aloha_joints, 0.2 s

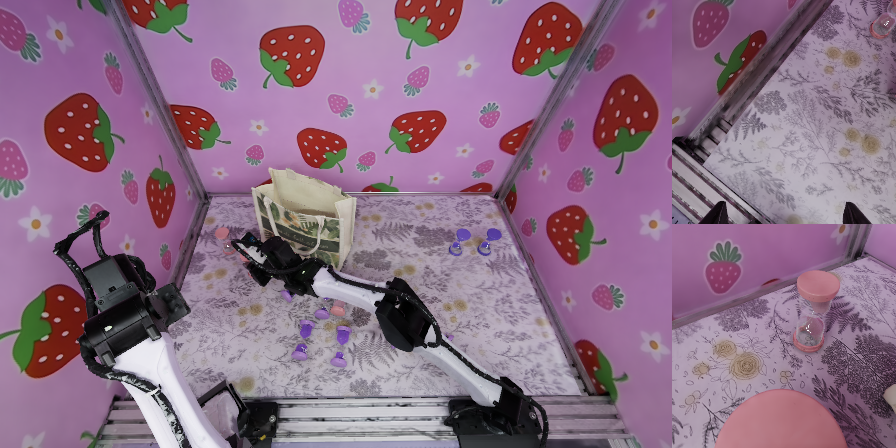R joints 58 155 134 -5 -1 -1, 387 312 104, 47 76 -44, 85 -53 0, 35. L joints 38 51 74 -79 1 0, 154 418 284, 45 33 -83, 60 -80 1, 61. Camera -117 67 880, 64 -1 -77, -1 -100 0
[0.655, 0.883, 1.284, -1.376, 0.017, -0.001, 0.65, 1.008, 2.705, 2.344, -0.094, -0.015, -0.011, 0.37]

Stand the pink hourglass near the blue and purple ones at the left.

[0.654, 0.859, 1.295, -1.319, 0.012, 0.001, 0.66, 1.011, 2.706, 2.346, -0.051, -0.009, -0.003, 0.00]
